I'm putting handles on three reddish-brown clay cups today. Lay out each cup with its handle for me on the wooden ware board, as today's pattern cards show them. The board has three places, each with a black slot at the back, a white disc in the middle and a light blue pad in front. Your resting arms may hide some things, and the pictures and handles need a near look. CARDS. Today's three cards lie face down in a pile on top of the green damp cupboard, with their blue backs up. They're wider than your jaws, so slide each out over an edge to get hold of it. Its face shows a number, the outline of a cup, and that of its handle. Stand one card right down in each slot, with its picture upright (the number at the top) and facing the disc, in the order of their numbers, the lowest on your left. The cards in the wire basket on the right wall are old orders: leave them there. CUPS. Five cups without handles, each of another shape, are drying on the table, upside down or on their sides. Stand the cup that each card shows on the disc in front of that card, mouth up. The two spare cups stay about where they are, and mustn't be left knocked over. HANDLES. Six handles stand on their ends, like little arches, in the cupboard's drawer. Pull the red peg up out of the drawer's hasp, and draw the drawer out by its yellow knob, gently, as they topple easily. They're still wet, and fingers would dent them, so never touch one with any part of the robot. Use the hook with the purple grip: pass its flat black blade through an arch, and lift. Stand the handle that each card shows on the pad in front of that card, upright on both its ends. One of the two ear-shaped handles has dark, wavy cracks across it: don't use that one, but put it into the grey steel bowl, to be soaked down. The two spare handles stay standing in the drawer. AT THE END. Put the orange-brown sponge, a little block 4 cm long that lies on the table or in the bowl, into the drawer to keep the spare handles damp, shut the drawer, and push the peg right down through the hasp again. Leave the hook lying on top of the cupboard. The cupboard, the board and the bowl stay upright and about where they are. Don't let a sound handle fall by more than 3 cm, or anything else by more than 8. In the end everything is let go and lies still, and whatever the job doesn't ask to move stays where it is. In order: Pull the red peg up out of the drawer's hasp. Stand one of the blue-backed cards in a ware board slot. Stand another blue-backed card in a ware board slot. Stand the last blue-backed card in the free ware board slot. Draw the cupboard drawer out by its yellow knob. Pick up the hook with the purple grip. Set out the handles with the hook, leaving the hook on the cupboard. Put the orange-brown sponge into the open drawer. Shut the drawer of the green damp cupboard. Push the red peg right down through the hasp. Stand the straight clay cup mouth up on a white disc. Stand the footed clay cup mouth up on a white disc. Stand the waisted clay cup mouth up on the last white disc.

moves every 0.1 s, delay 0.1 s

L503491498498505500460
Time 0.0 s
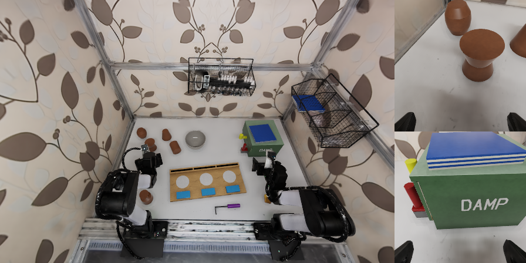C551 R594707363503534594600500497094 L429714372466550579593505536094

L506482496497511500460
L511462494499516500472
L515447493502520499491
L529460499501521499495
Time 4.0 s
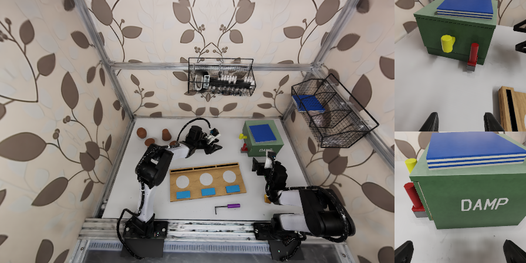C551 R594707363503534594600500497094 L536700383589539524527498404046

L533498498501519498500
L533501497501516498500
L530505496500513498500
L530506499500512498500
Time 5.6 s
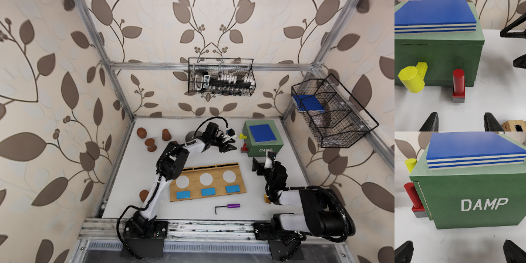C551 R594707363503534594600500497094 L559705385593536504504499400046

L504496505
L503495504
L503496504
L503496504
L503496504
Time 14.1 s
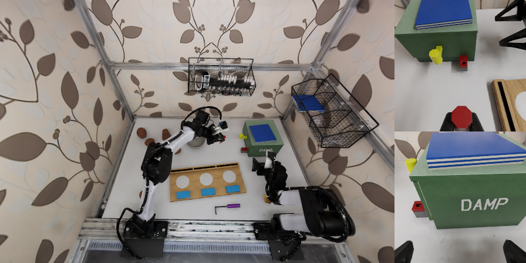C551 R594707363503534594600500497094 L539688385582557508505508400016

L449516486497499520500
L445515487498499521500
L444515487498499521500
L446517487497500521500
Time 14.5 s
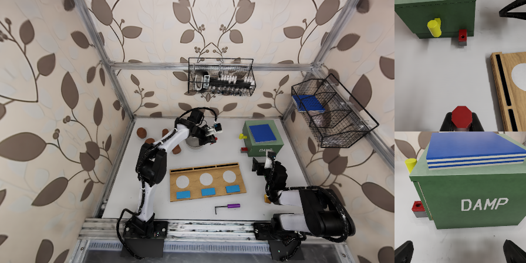C551 R594707363503534594600500497094 L526690383571570511505510401016

L445520486496500522500
L445521485496500522500
L445520484496500521500
L445518484496499521500
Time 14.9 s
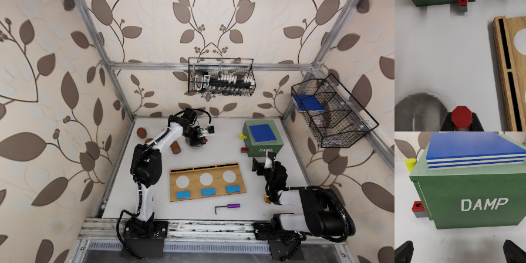C551 R594707363503534594600500497094 L511692382557581513504513401016

L444518484496499521500
L446518485496499521500
L445519484496499521500
L445519484496499521500
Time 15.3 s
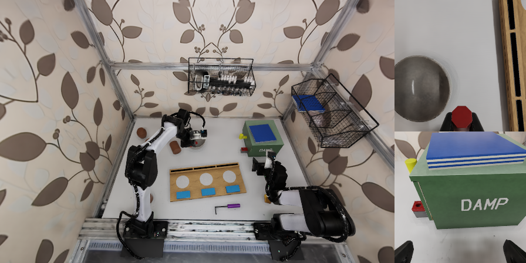C551 R594707363503534594600500497094 L497695380541590515503515401016

L445518484496499521500
L445518485496499521500
L445518485496499521500
L445518484495499521500
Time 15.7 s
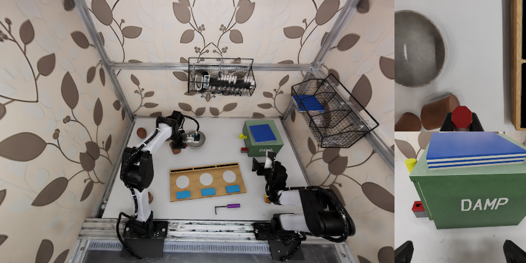C551 R594707363503534594600500497094 L482699379525595517502517401016

L445519488497499521500
L445518491499499521500
L448517494500499520500
L448517495500498520500
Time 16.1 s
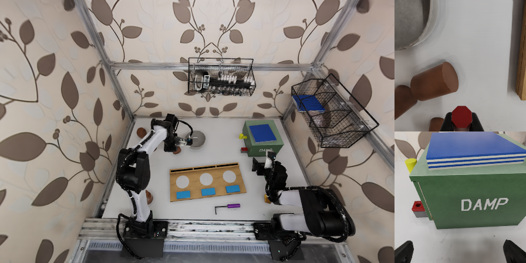C551 R594707363503534594600500497094 L467703377506598519500519402016

L448517494499498520500
L447519491498498520500
L460514491498499516500
L461514488497498515500
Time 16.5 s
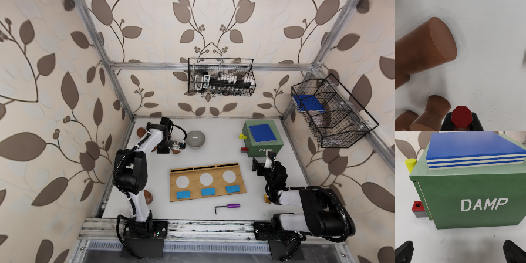C551 R594707363503534594600500497094 L454707377489597521499521402016

L460515486496498515500
L453519483495496517500
L461516485495497514500
L473522485491498511500
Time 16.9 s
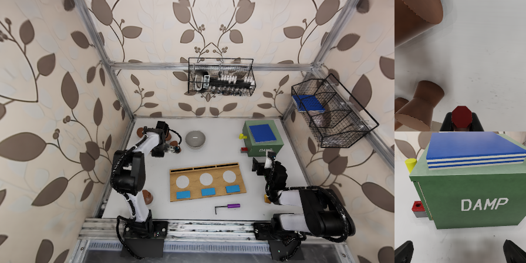C551 R594707363503534594600500497094 L443711375477595521499521402016

L484525487489499508500
L488531485487499507500
L489535483485499506500
L491535481484499505500
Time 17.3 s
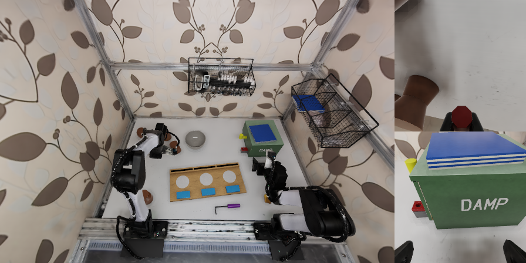C551 R594707363503534594600500497094 L439715375471594519498519402015

L492531480485499504500
L493528481486499504500
L493526481487500504500
L493525481487500504500
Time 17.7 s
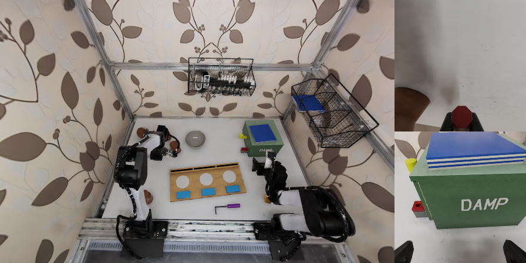C551 R594707363503534594600500497094 L439720374469594513498513401015

L493525481487500503500
L493526480486499503500
L493524479486499503500
L494521480488499503500
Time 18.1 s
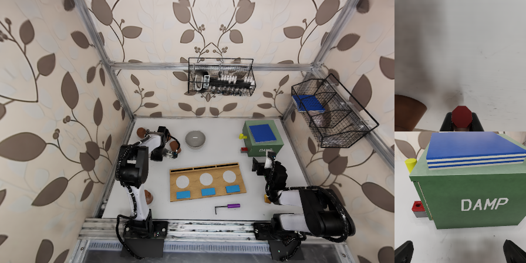C551 R594707363503534594600500497094 L439723374469594511498511401016

L494517481489499503500
L494515482489499503500
L494516481489499503500
L494515481489499503500
L494516481489499503500
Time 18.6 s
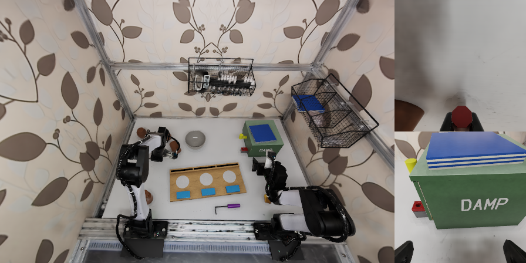C551 R594707363503534594600500497094 L439724373469594510498510401016

L494513483490499503500
L496508486493500502500
L497503491496500501500
L498501495
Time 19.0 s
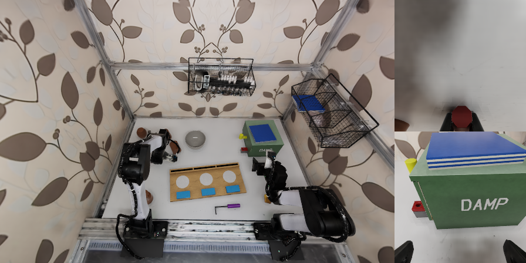C551 R594707363503534594600500497094 L437727370466594503497502400016

hold
hold
hold
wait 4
R499497502495499496500 L500499501500500500529
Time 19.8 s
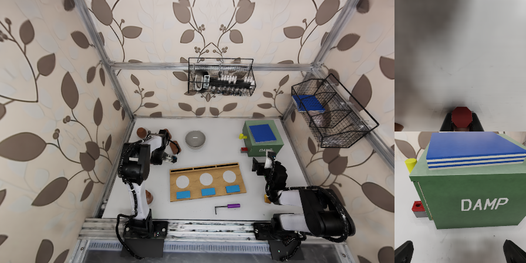C551 R594707363503534594600500497094 L437728369466594501498501400016

R498493503489499492500 L500499501500500500529
R497478509487498489500 L500499501500500500518
R495469512485497487500
R496478508483497487500
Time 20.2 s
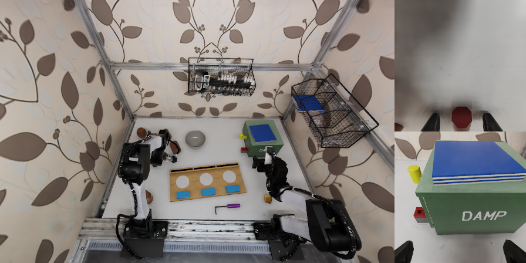C551 R593700367503537593600495498094 L437728369466594501498500400044

R495489510477496484500 L510483500501499497500
R494494514474495482500 L520468499502498495500
R492489520474494481500 L529453500504498491500
R492487521476494480500 L535442501507497487500
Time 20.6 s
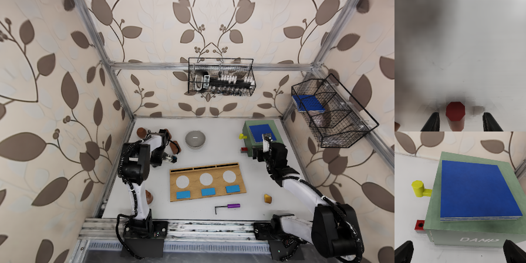C551 R591689375506549587598482504094 L438725368467594499499498400044

R493492518476494480500 L532453500510495481500
R493497517476494479500 L526469498511492477500
R494504517476494479500 L526479495510491475500
R494508518477494479500 L527483494510492473500
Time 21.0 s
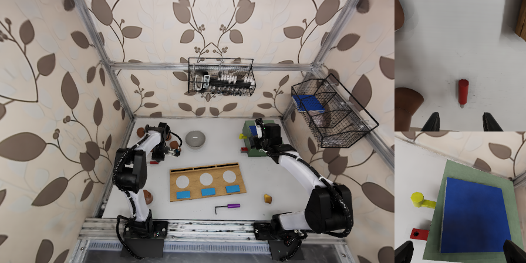C551 R587682385510562577593467514094 L446712368481598507502507400044

R493517520479493481500 L531479497511493472500
R491522522480493482500 L533475500513493471500
R492533518485494487500 L532474502513494472500
R494539514490496491500 L532476502512494473500
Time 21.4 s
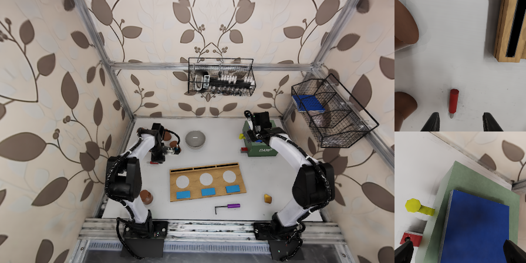C551 R584685395517573566586456527094 L451708364503599512512512401044

R497535507494498494500 L527480504510496478500
R503528505498500496500 L528478503511495477500
R507525503 L529476503512495475500
R506518501 L531472501513495472500
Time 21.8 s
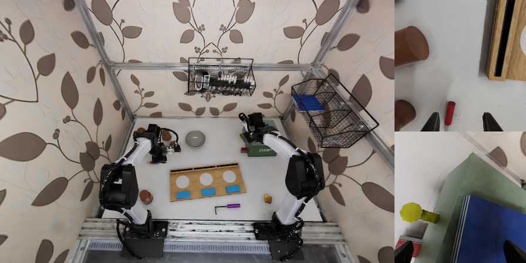C551 R584695398519576562583454532094 L457704362520596519520515403044

R505511502 L532468503514495471500
R503506502 L533467504514495470500
R503507500 L533467504514495470500
R503508499 L533466504514495470500
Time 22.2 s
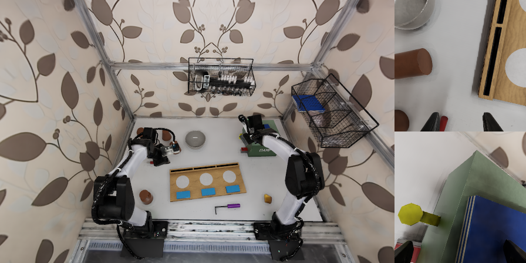C551 R584697399519575563582453532094 L463699360539588528530517406044

R503509499497501499500 L532464504515495470500
R503508498497501499500 L535462503515497469500
R502506498 L537460502516499469500
R502506498 L537458502516499469500
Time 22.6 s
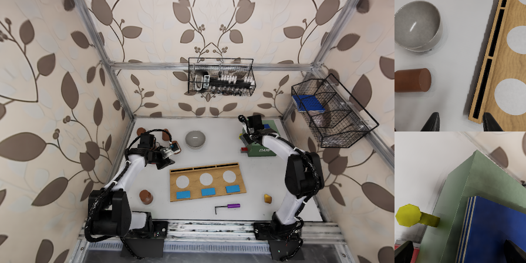C551 R584697399519575563582452532094 L470694357556574538541516410044

R502505498 L535457502516498469500
R501505498 L533455502517498470500
R501505497 L531453501517498470500
R501505497 L528452503518496471500
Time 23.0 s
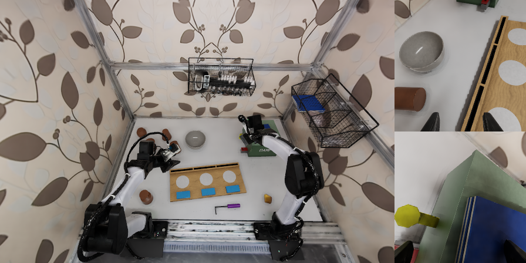C551 R584697399520575563582452531094 L477690355568556547550512414044

R501505497 L525450505519494471500
R500505497 L523449504519494471500
R500504497 L520448504520495473500
R500505497 L516449504519496477500
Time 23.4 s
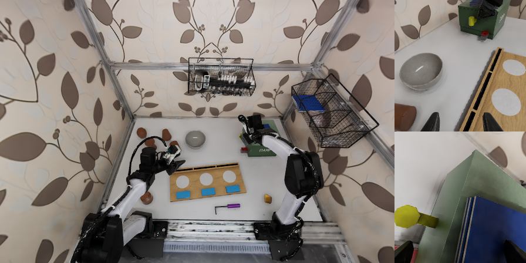C551 R584697399520575563582452532094 L484686354575536556558505419044

R500504497 L515454504518496479500
R500504497 L514459503516496481500
R500504497 L513465501514497482500
R500504497 L511468501512497484500
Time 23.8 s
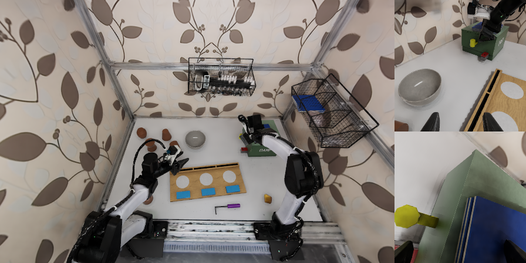C551 R584697399520575563582452532094 L488681354576520562563501422044

R501504497 L509470500513497486500
R501504497 L509472498514497487500
R501504497 L508474497514498489500
R501504497 L505473498513499491500
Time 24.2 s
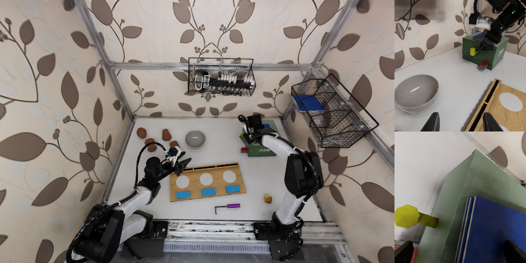C551 R584697399520575563582452532094 L491681353575513565565497424044

R501504497 L503470499513499492500
R501504497 L502471499512500493500
R501504497 L502475498511501494500
R501504497 L503478497509502495500
